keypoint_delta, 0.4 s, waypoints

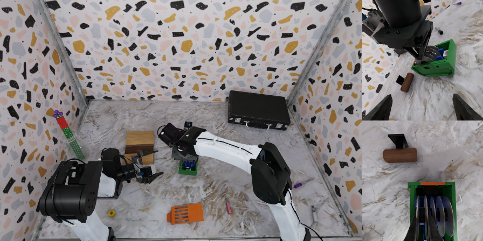R 42 753 493, 6 86 50, 99 -1 -11, 14. L -72 755 442, 88 19 43, 24 62 -75, 84. Camera 848, 2 75 66, 100 -3 0

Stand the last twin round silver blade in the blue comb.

R499508500514500498487501501 L500500500501503497499497503
